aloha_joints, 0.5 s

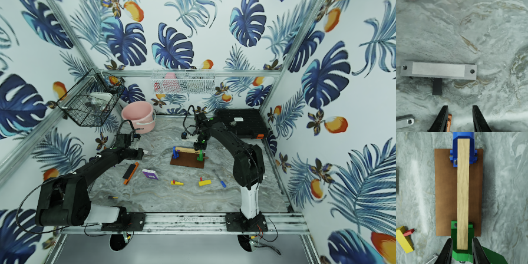R joints 28 117 105 -66 -15 -53, 367 -54 136, 4 34 -94, 99 -12 -1, 25. L joints 7 85 49 -24 3 7, 354 301 83, 50 -4 -87, -10 -99 -1, 30. Camera -56 -61 808, 63 0 -78, 0 -100 0
[0.123, 1.475, 0.858, -0.410, 0.058, 0.122, 0.32, 0.496, 2.037, 1.829, -1.147, -0.268, -0.930, 0.26]

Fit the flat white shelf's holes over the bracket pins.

[0.270, 1.528, 0.846, -0.367, 0.171, 0.303, 0.33, 0.496, 2.037, 1.829, -1.147, -0.268, -0.930, 0.26]
